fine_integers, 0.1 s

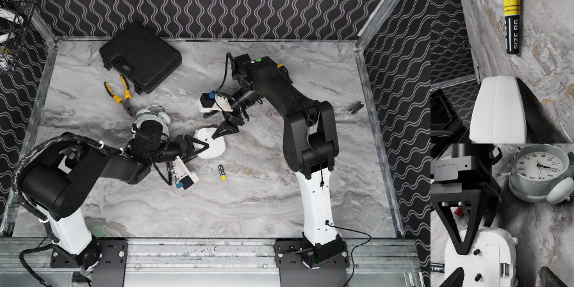R 362 -26 82, -35 70 -62, 93 33 -16, 75. L 300 3 46, 24 -89 -40, -4 40 -92, 39. Camera 0 -28 852, 37 -1 -93, 0 -100 1
36152,-2552,8203,-13939,-18179,-4779,7537,29995,264,4578,-2492,24732,-16086,3867

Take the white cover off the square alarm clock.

36183,-2681,7659,-14116,-18059,-4853,3293,29857,354,4274,-2699,24954,-15927,0
